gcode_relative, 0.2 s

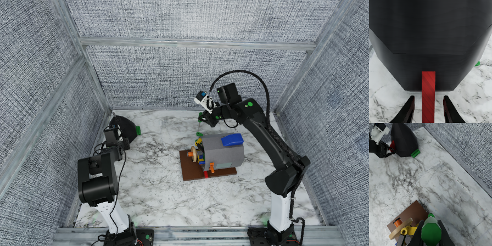R 432 -2 293, 41 58 -70, 82 -58 0, 18. L 452 416 53, 69 13 -71, 24 -97 5, 38. Camera -92 98 900, 63 -3 -78, -1 -100 3

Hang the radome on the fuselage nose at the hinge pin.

T1 G91 G1 X0.0 Y0.0 Z0.0 A0.0 B0.0 C0.0 S4.7
T2 G91 G1 X0.1 Y-0.2 Z0.9 A0.0 B-0.2 C0.0 S0.0
